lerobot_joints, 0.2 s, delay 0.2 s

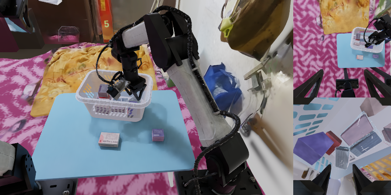R joints 28 145 114 -66 4 -101, 405 -33 64, -7 -12 -99, 78 61 -13, 52. L joints 11 78 97 -85 6 12, 273 266 404, 43 -3 -90, -3 -100 1, 94. Camera -166 -11 576, 73 -10 -67, -9 -99 5
{"right_j1.pos": 27.6, "right_j2.pos": 144.9, "right_j3.pos": 114.4, "right_j4.pos": -66.0, "right_j5.pos": 4.2, "right_j6.pos": -100.8, "right_grip.pos": 55, "left_j1.pos": 11.5, "left_j2.pos": 77.7, "left_j3.pos": 97.3, "left_j4.pos": -84.9, "left_j5.pos": 6.4, "left_j6.pos": 11.8, "left_grip.pos": 100}

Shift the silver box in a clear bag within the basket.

{"right_j1.pos": 27.6, "right_j2.pos": 146.2, "right_j3.pos": 111.1, "right_j4.pos": -61.7, "right_j5.pos": 4.7, "right_j6.pos": -99.7, "right_grip.pos": 48, "left_j1.pos": 11.5, "left_j2.pos": 77.7, "left_j3.pos": 97.3, "left_j4.pos": -84.9, "left_j5.pos": 6.4, "left_j6.pos": 11.8, "left_grip.pos": 99}
